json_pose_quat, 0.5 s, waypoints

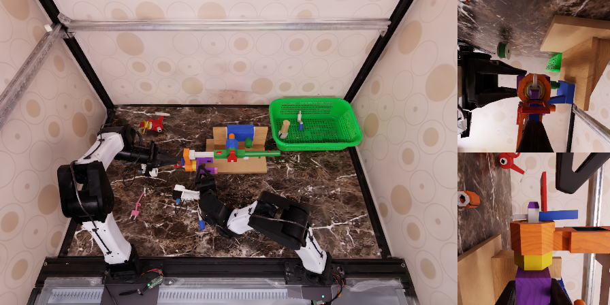R 321 84 126, 96 26 -5, 6 -3 100, 28. L 348 187 159, 3 -92 -39, 99 7 -8, 0. Camera -89 -15 912, 53 0 -85, 0 -100 0
{"right": {"position": [0.321, 0.084, 0.126], "rotation": [0.407, 0.452, 0.566, 0.557], "gripper": 0.028}, "left": {"position": [0.348, 0.187, 0.159], "rotation": [0.380, 0.555, 0.624, -0.399], "gripper": 0.000}}

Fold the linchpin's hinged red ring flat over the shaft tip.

{"right": {"rotation": [0.406, 0.452, 0.565, 0.558], "gripper": 0.023}, "left": {"position": [0.349, 0.189, 0.144], "rotation": [0.380, 0.556, 0.622, -0.399]}}
